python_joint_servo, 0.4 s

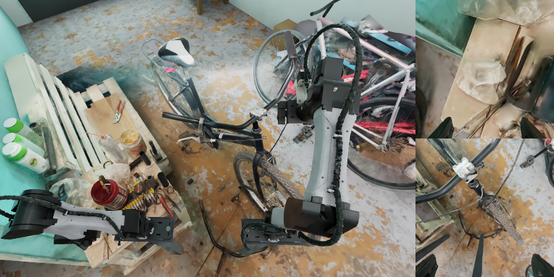R joints -12 78 99 -83 -6 -10, 283 -271 564, 47 0 -89, 0 -100 0, 93. L joints 97 126 20 42 12 35, 3 503 125, 16 45 -88, 87 -49 -9, 68. Camera -139 -25 1111, 53 3 -85, 2 -100 -3
right.servo_j([-0.209, 1.370, 1.725, -1.452, -0.100, -0.180])
right.gripper.move(0.093)
left.servo_j([1.694, 2.197, 0.353, 0.730, 0.215, 0.611])
left.gripper.move(0.068)

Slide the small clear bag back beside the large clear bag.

left.servo_j([1.712, 2.008, 0.264, 0.735, 0.210, 0.607])
left.gripper.move(0.070)
